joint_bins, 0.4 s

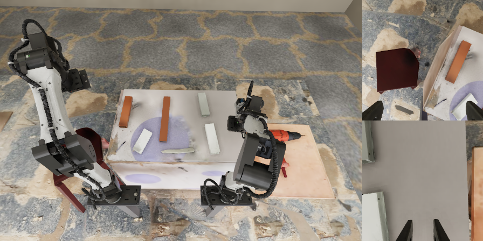R joints -18 79 44 -30 -14 -11, 301 -286 220, 46 10 -88, -3 -99 -13, 24. L joints 23 88 108 -83 0 0, 306 358 457, 43 18 -89, 39 -92 0, 94. Camera -186 -30 1007, 55 -1 -84, 0 -100 2

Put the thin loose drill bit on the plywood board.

171 129 137 118 149 173 65 128 128 128 128 128 128 255
